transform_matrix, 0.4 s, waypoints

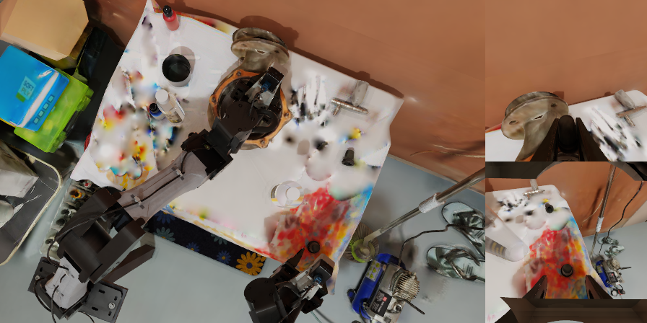R 250 -198 86, 76 -27 -59, -33 -94 1, 54. L 587 8 138, 94 -22 -26, -25 -96 -10, 23. Camera 314 -15 972, 9 3 -100, 35 -94 1
right matrix: 0.564 -0.328 0.758 0.250 -0.185 -0.945 -0.271 -0.198 0.805 0.013 -0.594 0.086; gripper: 0.054
left matrix: 0.231 -0.255 0.939 0.587 -0.156 -0.962 -0.223 0.008 0.960 -0.095 -0.262 0.138; gripper: 0.023

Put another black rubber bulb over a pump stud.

right matrix: 0.566 -0.327 0.757 0.250 -0.184 -0.945 -0.271 -0.199 0.804 0.014 -0.595 0.086
left matrix: 0.223 -0.262 0.939 0.588 -0.154 -0.961 -0.232 0.006 0.962 -0.093 -0.255 0.129; gripper: 0.019
